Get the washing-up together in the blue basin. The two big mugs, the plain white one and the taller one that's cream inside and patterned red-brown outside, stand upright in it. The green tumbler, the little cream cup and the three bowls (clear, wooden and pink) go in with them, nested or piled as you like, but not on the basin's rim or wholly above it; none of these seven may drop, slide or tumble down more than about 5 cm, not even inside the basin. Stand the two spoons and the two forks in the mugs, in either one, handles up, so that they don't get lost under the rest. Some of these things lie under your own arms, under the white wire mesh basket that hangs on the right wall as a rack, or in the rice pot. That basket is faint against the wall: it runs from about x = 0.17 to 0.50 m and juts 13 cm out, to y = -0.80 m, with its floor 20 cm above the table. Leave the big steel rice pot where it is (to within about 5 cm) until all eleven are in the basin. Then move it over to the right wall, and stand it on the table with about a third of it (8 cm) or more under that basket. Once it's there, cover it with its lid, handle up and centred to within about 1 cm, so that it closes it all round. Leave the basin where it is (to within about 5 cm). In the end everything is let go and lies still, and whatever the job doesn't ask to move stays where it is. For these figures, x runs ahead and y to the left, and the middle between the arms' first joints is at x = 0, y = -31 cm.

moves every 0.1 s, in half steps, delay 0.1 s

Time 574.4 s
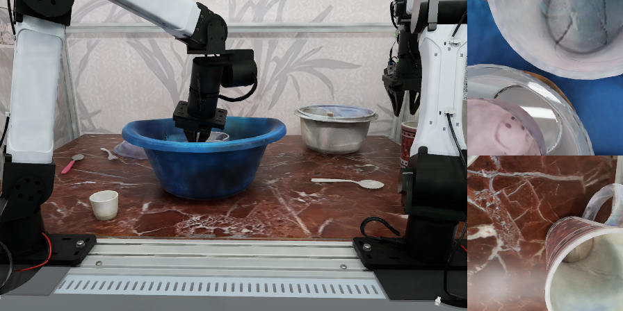C518 R609541459512598517599488497038 L480555421481594527598521498016

R504482511542520494500
R506474519547522492500
R507476523549522492500
R509482523552522494500
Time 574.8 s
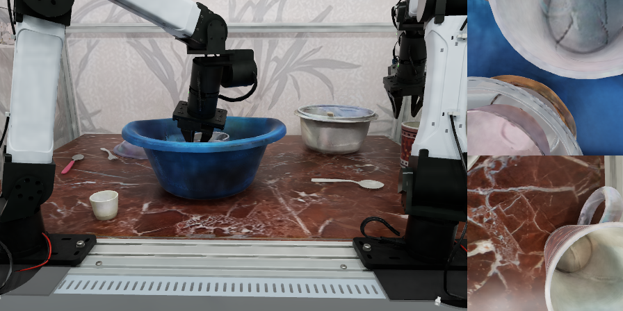C518 R609541458517593532598487486038 L480555421480594527598521498016

R509484525552522494500
R510496520545518493500
R512508518538516494500
R511504516528512496500
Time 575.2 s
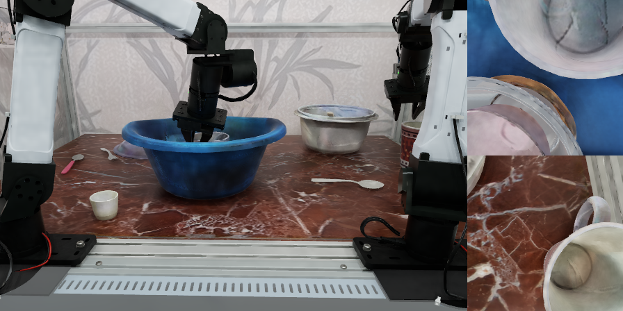C518 R610543458522586546597488477038 L480555421480594527598521498016

R513506522520508498500
R514502528516506499500
R511510524512506500500
R508522519508504500500
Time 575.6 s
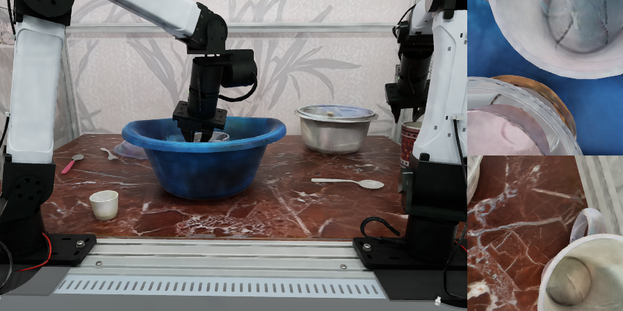C518 R611543460524582551596488474038 L480555421480594527598521498016

R505532515
R504536511
R504534511
R504530511
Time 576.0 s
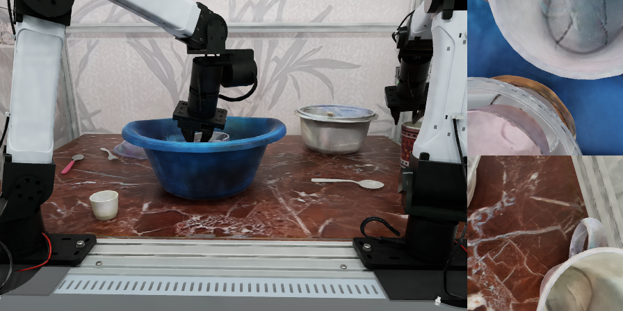C518 R612546462525582552596488474038 L480554421481594527598521498016

R504528509
R503524505
R501520504
R498518502
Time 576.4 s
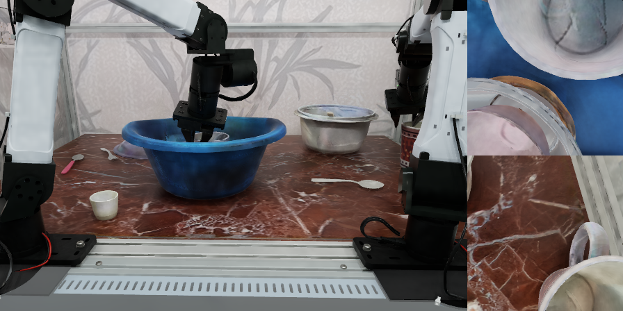C518 R613548463525581553596488473038 L480554421481594527598521498016

R498518500
R498518500
R498518500
R498516500
